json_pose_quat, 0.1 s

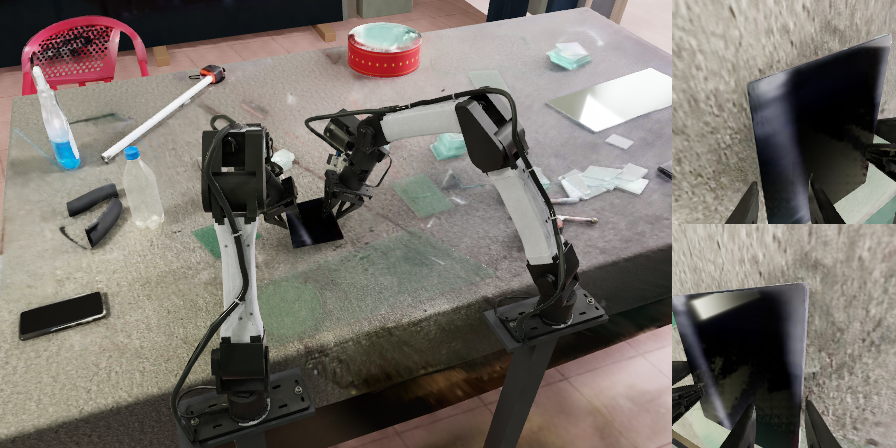R 391 12 57, 9 43 -90, -4 -90 -43, 30. L 395 105 58, 0 -45 -89, -18 -88 44, 31. Camera -571 351 891, 72 -26 -65, -34 -94 0
{"right": {"position": [0.391, 0.012, 0.057], "rotation": [0.220, -0.974, 0.028, -0.038], "gripper": 0.030}, "left": {"position": [0.395, 0.105, 0.058], "rotation": [0.228, 0.969, -0.089, 0.022], "gripper": 0.031}}

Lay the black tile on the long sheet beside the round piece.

{"right": {"position": [0.335, 0.032, 0.089], "rotation": [0.272, -0.962, -0.021, -0.035]}, "left": {"position": [0.341, 0.076, 0.082], "rotation": [0.273, 0.957, -0.093, 0.024], "gripper": 0.030}}
